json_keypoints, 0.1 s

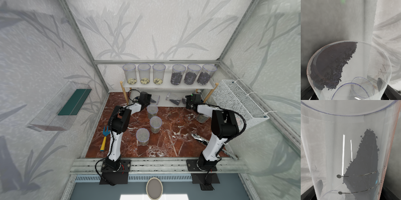R 534 -316 90, 80 -3 -60, -60 -14 -79, 85. L 558 64 90, 76 -39 -52, 51 -15 85, 85. Camera -53 61 802, 64 0 -77, -1 -100 0
{"right": {"points": [437.8, -313.3, 161.6, 565.0, -309.0, 130.8, 502.4, -323.9, 48.3]}, "left": {"points": [466.4, 109.8, 152.9, 584.3, 55.9, 134.7, 531.1, 71.3, 45.9]}}

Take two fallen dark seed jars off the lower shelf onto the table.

{"right": {"points": [429.7, -311.6, 174.4, 545.2, -312.0, 128.8, 507.4, -320.5, 77.9]}, "left": {"points": [461.6, 114.8, 170.3, 571.4, 64.3, 141.7, 542.2, 72.6, 85.8]}}
